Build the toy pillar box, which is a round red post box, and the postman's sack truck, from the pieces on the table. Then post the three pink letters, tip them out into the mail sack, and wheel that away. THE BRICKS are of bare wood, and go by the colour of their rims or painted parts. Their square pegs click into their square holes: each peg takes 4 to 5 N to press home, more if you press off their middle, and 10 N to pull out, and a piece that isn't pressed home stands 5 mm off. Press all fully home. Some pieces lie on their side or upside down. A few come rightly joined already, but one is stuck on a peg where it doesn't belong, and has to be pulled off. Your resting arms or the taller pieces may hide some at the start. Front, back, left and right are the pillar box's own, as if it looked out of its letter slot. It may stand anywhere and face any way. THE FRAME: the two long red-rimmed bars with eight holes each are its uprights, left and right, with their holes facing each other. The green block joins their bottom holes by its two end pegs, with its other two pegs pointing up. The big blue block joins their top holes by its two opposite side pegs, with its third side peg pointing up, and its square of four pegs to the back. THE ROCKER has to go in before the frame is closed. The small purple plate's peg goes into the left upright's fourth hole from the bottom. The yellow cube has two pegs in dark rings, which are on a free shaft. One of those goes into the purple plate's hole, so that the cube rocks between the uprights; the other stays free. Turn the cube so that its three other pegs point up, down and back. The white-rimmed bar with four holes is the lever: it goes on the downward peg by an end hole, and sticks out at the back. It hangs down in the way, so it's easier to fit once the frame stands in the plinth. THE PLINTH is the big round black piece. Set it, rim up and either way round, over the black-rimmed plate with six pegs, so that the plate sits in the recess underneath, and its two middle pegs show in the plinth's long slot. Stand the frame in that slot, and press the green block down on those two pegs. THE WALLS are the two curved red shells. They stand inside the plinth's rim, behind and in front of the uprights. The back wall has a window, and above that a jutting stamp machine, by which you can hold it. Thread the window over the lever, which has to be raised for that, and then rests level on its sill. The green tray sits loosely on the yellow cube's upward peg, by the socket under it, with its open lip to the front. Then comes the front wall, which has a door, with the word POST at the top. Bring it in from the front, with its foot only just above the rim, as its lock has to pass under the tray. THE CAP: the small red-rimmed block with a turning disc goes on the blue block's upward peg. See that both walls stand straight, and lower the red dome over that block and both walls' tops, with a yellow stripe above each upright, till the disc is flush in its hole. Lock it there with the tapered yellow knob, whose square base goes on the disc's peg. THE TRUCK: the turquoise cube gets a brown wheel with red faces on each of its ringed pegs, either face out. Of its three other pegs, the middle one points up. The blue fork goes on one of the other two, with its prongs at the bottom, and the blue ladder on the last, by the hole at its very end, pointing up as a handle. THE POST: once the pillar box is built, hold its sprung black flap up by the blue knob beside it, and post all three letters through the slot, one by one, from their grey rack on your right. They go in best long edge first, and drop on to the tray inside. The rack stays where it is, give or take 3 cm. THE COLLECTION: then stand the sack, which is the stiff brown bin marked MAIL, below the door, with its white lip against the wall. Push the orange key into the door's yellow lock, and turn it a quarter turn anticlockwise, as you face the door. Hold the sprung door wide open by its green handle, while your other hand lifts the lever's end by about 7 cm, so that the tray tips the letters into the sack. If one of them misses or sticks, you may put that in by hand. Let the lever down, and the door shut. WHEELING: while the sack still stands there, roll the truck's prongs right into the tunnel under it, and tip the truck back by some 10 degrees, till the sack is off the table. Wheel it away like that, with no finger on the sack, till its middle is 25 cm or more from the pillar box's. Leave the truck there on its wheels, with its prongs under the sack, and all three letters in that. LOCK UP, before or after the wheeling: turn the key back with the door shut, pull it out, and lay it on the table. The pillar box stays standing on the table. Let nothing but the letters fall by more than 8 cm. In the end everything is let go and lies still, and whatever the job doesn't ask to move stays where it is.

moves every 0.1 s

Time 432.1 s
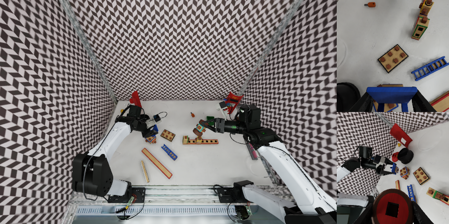C551 R541627331412535533548571551051 L480663342564573525532505405052

R471536490517466491490 L543452497550536486490
R474531491520468494490 L541451491551535486490
R476527491521470496490 L539451487551535486490
R480523491519473499490 L536451482552534486490
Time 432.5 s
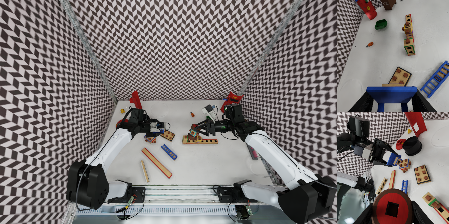C551 R533637330409539514535555575051 L491655338579555527503541409052

R481521490517475500490 L534450478553533486490
R484518490514478502490 L529461477549529487490
R485517489512480502490 L525471478546526487490
R488515489509482503490 L519485482540522488490
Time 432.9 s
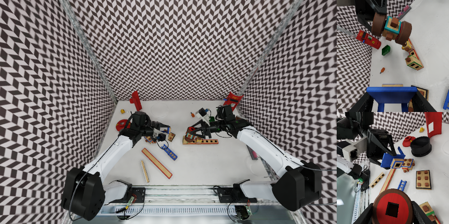C551 R528643330408539503520540589051 L500651331590538521485572432052

R489513490507484503490 L515494484535519489490
R491512490505486503490 L512495485531515490490
R492511489503487503490 L510496486528513491490
R493510489501489503490 L508495488524511491490
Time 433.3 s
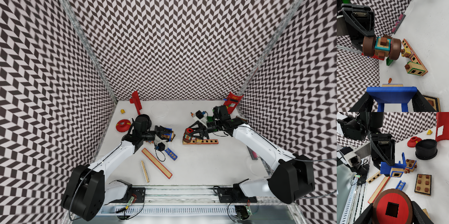C551 R526646329408539497510530595051 L503655326594529515481585451052

R493510489499490504490 L507495489522510492490
R494509489498491503490 L507494491519508493490
R495509490498491503490 L507494491516507494490
R495509490497492503490 L509492493512505495490
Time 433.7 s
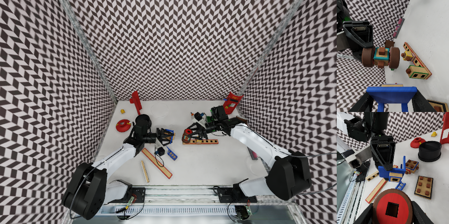C551 R524647329408538494504525597051 L505656324596525512481591463052

R496507490496493503490 L510492494510503495490
R496506490495493503490 L510492496508502496490
R496506490495494503490 L508493498506501497490
R497507491494494503490 L506493501505499497490
